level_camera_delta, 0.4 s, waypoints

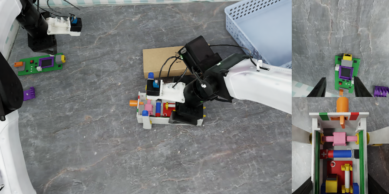R 13 666 321, -51 86 8, 7 -5 100, 72. L -341 632 532, -1 98 18, 17 18 -97, 45. Camera 713, -8 88 47, 100 9 0

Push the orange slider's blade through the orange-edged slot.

R502521484492498497490 L496523491492504501501
